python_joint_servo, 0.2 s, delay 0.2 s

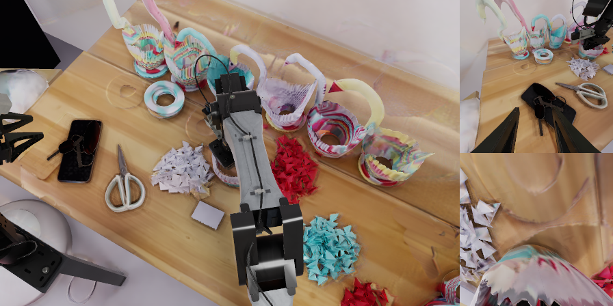R joints 38 151 137 -73 0 -27, 410 4 20, 4 3 -100, 90 -44 3, 6. L joints 59 69 31 -40 62 76, 224 395 125, 81 -37 -46, -41 -91 1, 50. Camera 112 -144 778, 36 20 -91, 48 -88 0
right.servo_j([0.656, 2.631, 2.398, -1.282, 0.000, -0.466])
right.gripper.move(0.006)
left.servo_j([1.030, 1.210, 0.542, -0.696, 1.078, 1.324])
left.gripper.move(0.050)

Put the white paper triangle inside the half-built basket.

right.servo_j([0.656, 2.612, 2.360, -1.262, 0.004, -0.466])
right.gripper.move(0.000)
